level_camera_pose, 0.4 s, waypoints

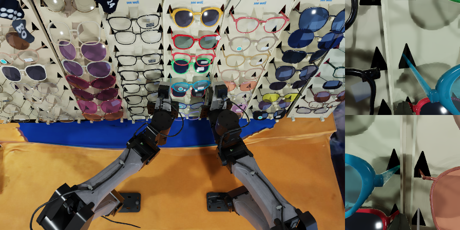R 140 673 326, -15 18 97, 99 2 15, 0. L -7 666 323, 16 17 97, 99 -1 -16, 0. Camera 903, 1 94 33, 100 -2 0
R535668332485518597599502515000 L498667331516517597599499484000

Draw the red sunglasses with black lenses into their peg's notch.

R529668330473518595596505526000 L503667330525518595597497475000
